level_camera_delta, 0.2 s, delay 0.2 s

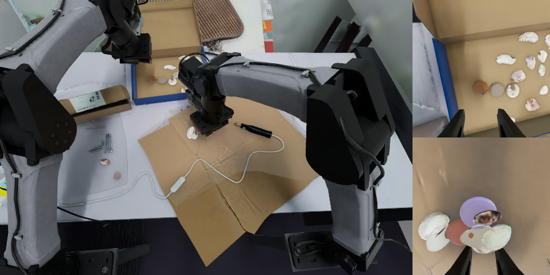R 28 546 284, -1 100 1, 83 0 56, 30. L -182 460 481, 8 92 39, 100 -8 -2, 40. Camera 564, 3 90 43, 100 -3 0

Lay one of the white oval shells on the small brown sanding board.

R499503501500500500491 L500500500500500500499
